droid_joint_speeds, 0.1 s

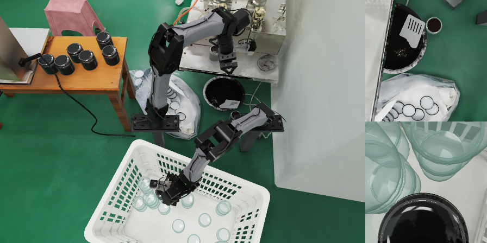R joints 129 154 86 1 22 42, -258 189 133, 8 51 -86, 99 -14 1, 86. L joints -53 101 93 -69 9 33, 207 -85 481, 0 -26 -97, -100 -4 1, 91. Camera -492 109 1302, 46 0 -89, 0 -100 0

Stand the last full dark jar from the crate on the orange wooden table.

[-0.02, 0.08, 0.07, 0.02, 0.00, -0.02, 0.06, 0.00, 0.00, 0.00, 0.00, 0.00, 0.00, 0.00]
